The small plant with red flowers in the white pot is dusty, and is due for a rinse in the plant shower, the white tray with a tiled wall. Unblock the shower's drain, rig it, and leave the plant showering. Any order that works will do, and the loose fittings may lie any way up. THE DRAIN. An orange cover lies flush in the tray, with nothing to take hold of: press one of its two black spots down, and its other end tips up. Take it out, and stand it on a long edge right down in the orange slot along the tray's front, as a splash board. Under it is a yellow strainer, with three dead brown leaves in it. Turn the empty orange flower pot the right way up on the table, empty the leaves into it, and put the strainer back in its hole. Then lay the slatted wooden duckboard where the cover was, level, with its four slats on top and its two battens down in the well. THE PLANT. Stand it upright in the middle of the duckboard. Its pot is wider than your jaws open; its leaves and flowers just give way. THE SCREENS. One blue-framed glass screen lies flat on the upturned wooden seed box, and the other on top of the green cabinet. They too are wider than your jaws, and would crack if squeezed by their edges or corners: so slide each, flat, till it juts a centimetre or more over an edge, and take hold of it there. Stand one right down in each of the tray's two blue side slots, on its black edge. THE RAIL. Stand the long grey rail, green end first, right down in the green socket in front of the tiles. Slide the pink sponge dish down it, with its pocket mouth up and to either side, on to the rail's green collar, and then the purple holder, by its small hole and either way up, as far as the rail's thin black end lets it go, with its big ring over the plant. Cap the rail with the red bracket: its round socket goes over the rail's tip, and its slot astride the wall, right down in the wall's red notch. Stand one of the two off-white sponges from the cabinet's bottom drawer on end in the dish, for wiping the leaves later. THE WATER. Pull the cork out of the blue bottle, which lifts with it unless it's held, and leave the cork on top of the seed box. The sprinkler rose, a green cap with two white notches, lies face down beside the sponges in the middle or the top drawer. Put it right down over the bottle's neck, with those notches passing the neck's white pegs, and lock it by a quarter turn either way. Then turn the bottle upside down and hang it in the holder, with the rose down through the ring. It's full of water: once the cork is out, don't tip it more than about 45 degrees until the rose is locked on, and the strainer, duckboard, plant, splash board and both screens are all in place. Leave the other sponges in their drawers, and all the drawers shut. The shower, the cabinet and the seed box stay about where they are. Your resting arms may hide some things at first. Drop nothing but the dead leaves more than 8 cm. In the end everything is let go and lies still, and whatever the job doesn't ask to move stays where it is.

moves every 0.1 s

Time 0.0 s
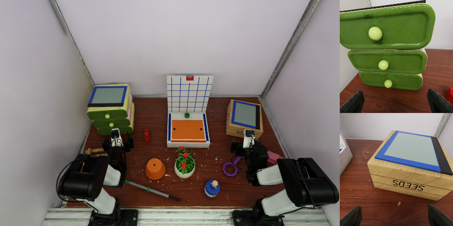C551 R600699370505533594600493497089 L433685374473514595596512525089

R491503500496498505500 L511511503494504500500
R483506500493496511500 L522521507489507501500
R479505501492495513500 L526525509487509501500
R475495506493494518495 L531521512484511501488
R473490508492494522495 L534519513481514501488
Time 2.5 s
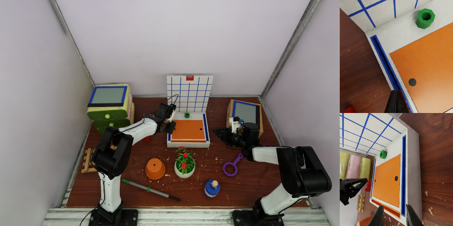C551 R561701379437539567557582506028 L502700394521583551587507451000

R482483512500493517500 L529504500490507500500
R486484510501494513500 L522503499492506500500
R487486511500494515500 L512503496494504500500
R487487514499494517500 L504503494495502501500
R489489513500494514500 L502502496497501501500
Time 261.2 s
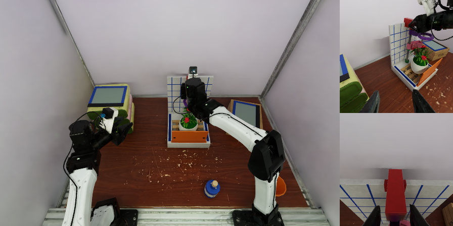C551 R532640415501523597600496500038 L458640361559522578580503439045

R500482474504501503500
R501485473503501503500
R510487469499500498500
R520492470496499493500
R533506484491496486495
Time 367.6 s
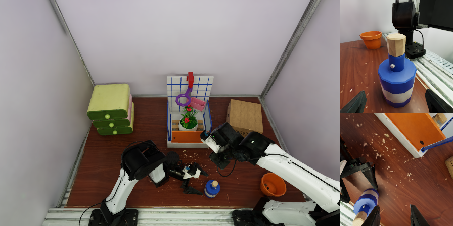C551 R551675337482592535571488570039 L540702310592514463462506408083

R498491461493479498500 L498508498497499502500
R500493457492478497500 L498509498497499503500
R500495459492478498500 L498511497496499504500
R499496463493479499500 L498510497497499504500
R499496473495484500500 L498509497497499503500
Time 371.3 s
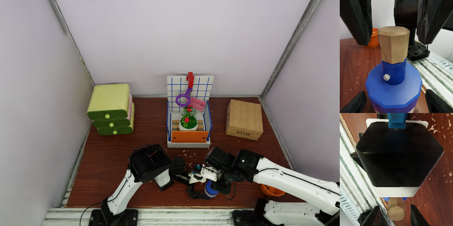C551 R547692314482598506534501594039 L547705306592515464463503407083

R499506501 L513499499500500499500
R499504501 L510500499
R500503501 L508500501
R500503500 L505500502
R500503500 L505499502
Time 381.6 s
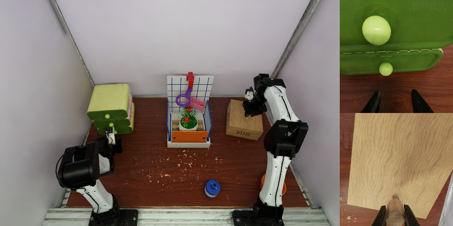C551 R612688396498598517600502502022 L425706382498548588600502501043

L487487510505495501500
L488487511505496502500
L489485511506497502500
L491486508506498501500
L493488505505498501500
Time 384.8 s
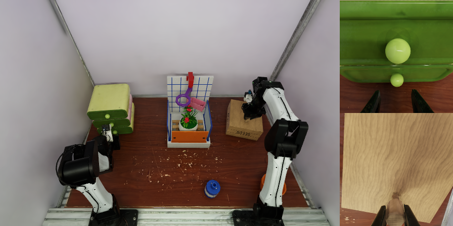C551 R612692395498599515600502502022 L421703385492543590600504507043

R500500500500500500490
hold
hold
hold
R500500500500500500517 L501506509
R500500500500500500517 L502510518
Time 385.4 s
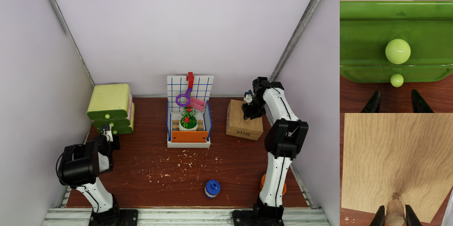C551 R612692395498599515600502502026 L421703385492543590600504507043

R500492496499500500512 L501512522
R499486493498500500500 L501513519
R499481491497500500500 L502510513
R499482495 L502506509
R500486498 L503505507
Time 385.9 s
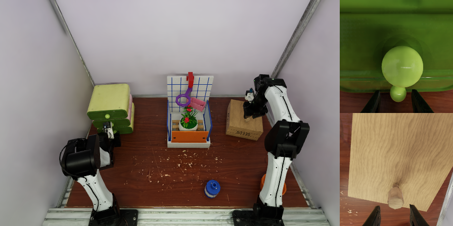C551 R612687392498599513600502502038 L421706391492543590600503507043

R500491499500500500500 L503504505
R500493502 L503505504
R500495502 L502505503
R500492504501500500500 L502505504
R501493505 L502505503
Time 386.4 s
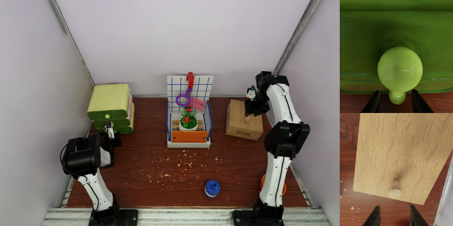C551 R612682393498599515600502502038 L421707391492543590600503507043

R500496504501500500500 L502502502
R500500503
R500503501
R500503502
R500503502
R500503502
R500503502
R500503502
R500503502
R500502502
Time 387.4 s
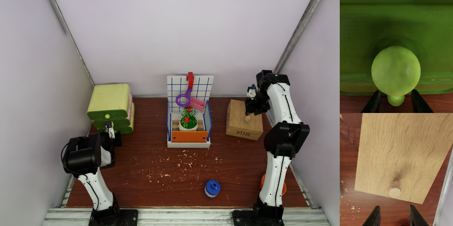C551 R612681393498599516600502502038 L421707392492543590600504507043

R500502502
hold
R500498501
R500497501
R500497501
R500497501
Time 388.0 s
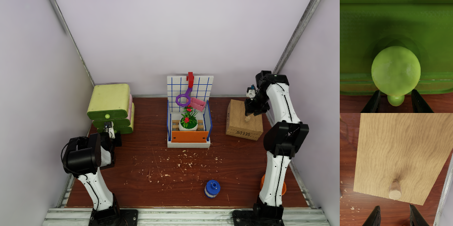C551 R612682393498599515600502502038 L421707392492543590600504507043

R500497501
hold
hold
hold
R493486499505497502500 L500500500500501499472
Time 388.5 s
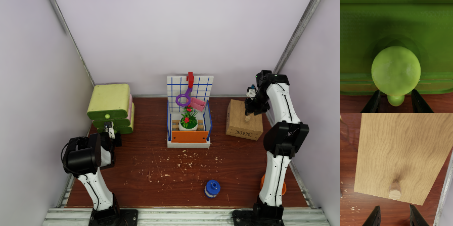C551 R612681394498599515600502502038 L421707392492543590600504507036

R485473499511494505500 L500500500500501499472
R484468499514493505500 L499500500500500500486
R481457492519491507500 L500502494497500500492
R479452487524490508500 L500504488495500499492
R482460488520491508500 L500505486494500499492
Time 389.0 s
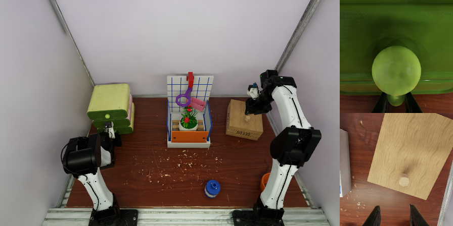C551 R607673389490596527599507509038 L421707391492544590600503507023

R481461489523490508500 L503508472490501499490
R479464490526488509500 L505511459486501498490
R483477490519490507500 L504511463487501499490
R483471491523490508500 L505513460486502499490
R482467492527489508500 L505516456484502498490
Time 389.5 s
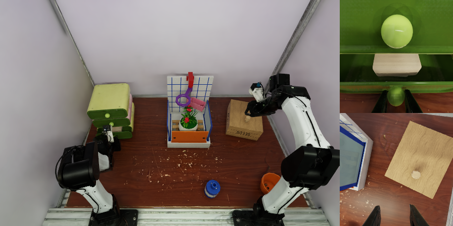C551 R600664383479586546597513521038 L422706382492551585600503508023

R479470483528488510500 L506517446481502498490
R478464483531488510500 L507517442480502498490
R478462486533487509500 L508519441479502498490
R478465487533487509500 L508522440478503498490
R478467487532487508500 L506517444481502499490
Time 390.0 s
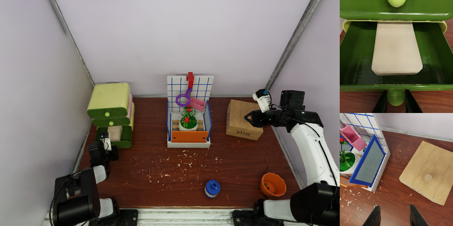C551 R593656373465566566593515535038 L423705366494562578600502507023

R479469487532487508500 L504513449484501500490
R479468486532487507500 L503514461486501500490
R479468484532487507500 L502517472488501500490
R484472491525490505500 L502520481490501500490
R485473491523491505500 L501519483491501501490
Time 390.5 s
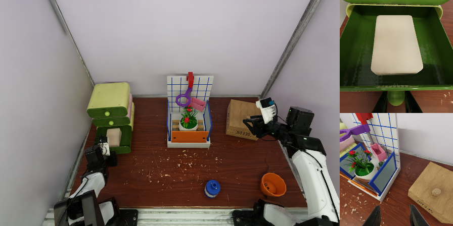C551 R587649367453542577587509548038 L423704359494566575600502506023

R487476491522491504500 L501517485492501501490
R488481487520492504500 L500516486492501501490
R490481490517493503500 L501514487493501501490
R491483491515494502500 L501511490495501501490
R493488492512495502500 L500508492496500501490
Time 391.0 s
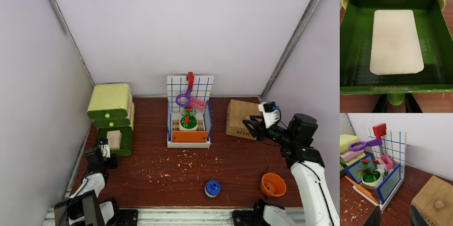C551 R583645364446527580584504555038 L424707356495570571600502505023

R494493490510496502500 L500505495
R494493489510497502500 L500502498
R494493489510497502500
R494493489510497501500
R496493492509497501500
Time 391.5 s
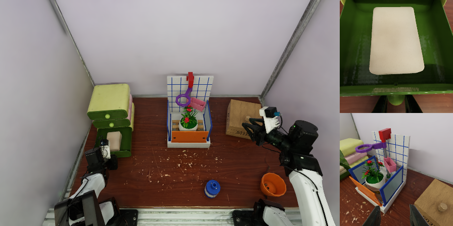C551 R582644361444521580582502556038 L424708355495571570600502505023

R497494495507497500500
R497494497506498500500
R497495498505498500500
R497496498504498500500
R497497497504498500500
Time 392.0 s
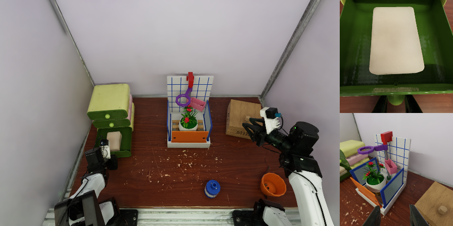C551 R582643361443518580582501558038 L424708355495571570600502505023

R498497497503499500500
R499497498
R500498499
R500500500
hold
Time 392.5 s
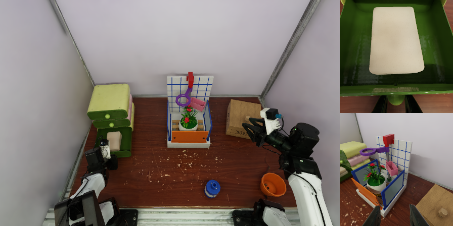C551 R581642360443516580581499558038 L424708355495571570600502505023

hold
hold
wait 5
L498500500500500500523
L498500500500500500523
L501499502501501499516
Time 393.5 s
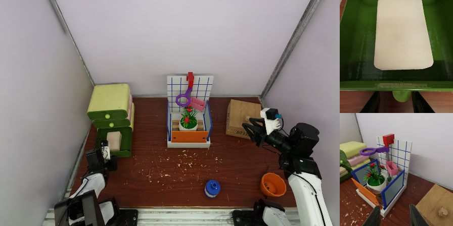C551 R581642360443516580581499558038 L422710353490574566599507508044

L506494506504503497500
L507493507505503496500
L507493507505503496500
L509490492501503495500
L511489477497502494500
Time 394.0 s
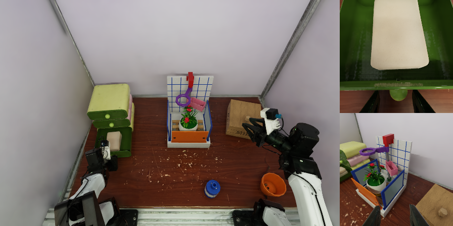C551 R581642360443516580581499558038 L423709352493573568600505506045

L509490473495501495500
L506474485494499497517
L503460499493498498517
L501458517493497499535
L501468527492496500527
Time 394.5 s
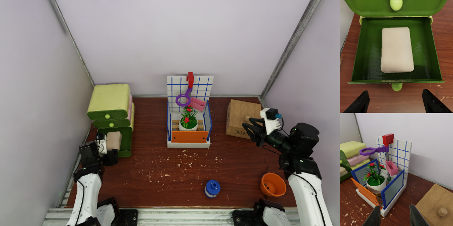C551 R581642360443516580581499558038 L424691355493572569600505506081

L501490525489496498514
L498507522490495498500
L495508520495495500500
L495502521501496501500
L495498524504497502500
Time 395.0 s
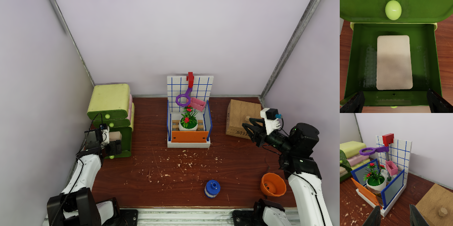C551 R581642360443516580581499558038 L424695363493580560600504507087

L495494519505497502500
L497496516503498501500
L497499512502498501500
L498502511
L499504509500498500500
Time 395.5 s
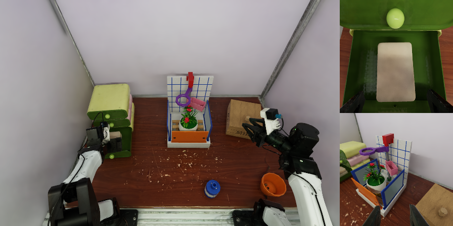C551 R581642360443516580581499558038 L423696367492579560600504507087

L499504509
L499504509
L499502509
L499499508
L499498506
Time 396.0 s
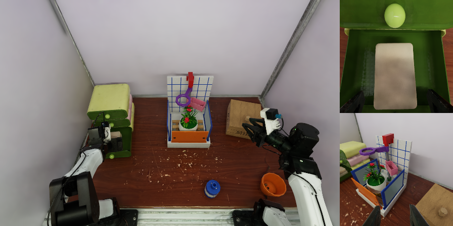C551 R581642360443516580581499558038 L423699369492580560600504508087

L499497505
L499498504
L499498503
L499498503
L499499502
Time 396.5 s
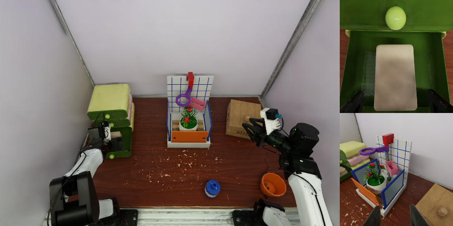C551 R581642360443516580581499558038 L423699370491579560600504508087

L499498502
L500498502
L500498502
L500500501
hold
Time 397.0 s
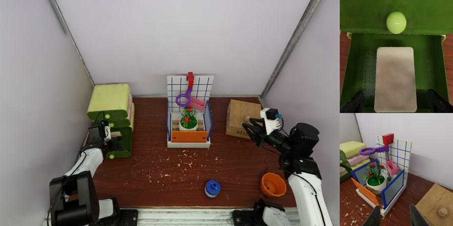C551 R581642360443516580581499558038 L423698370491579561599504509087

L498505506
L497509513501500501500
L497508512
L498508512
L498506511502500502500
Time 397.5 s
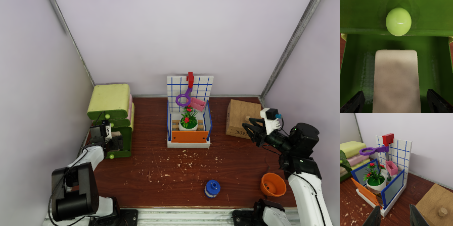C551 R581642360443516580581499558038 L422702374490579560599505509087

L499508510
L499506507500500501500
L499504506
L499503507
L499505506
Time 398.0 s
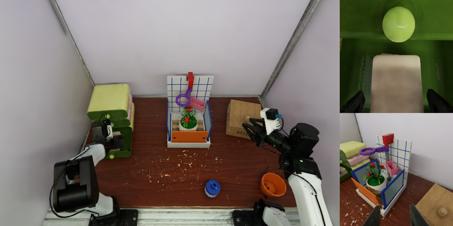C551 R581642360443516580581499558038 L422705376490579560599506509087

L500507505
L500507504499500500500
L500506503
L500504502
hold
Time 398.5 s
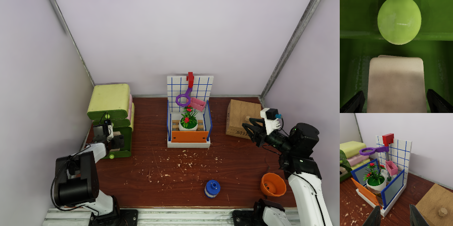C551 R581642360443516580581499558038 L422707377490580559599506509087

hold
hold
hold
L501501499500501500475
L500501499500501500475
